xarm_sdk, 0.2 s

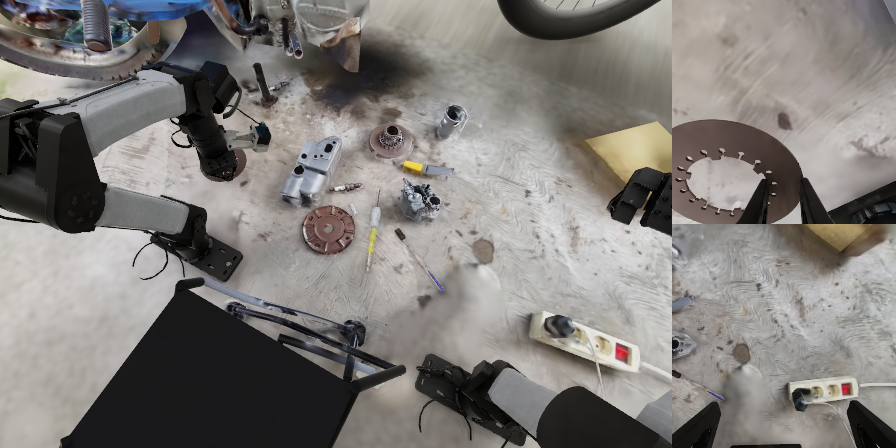R 272 -358 297, 46 -1 -89, -1 -100 1, 95. L 167 332 60, 1 -1 -100, -64 -77 1, 24. Camera -99 -76 700, 38 19 -91, 47 -88 1
right.set_servo_cartesian([271.9, -357.9, 297.4, 179.5, -27.1, -0.2])
right.set_gripper_position(850)
left.set_servo_cartesian([167.0, 331.8, 60.2, 179.7, -0.8, -39.8])
left.set_gripper_position(217)

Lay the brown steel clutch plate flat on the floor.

left.set_servo_cartesian([156.5, 323.1, 57.8, 179.6, 0.5, -39.2])
left.set_gripper_position(0)
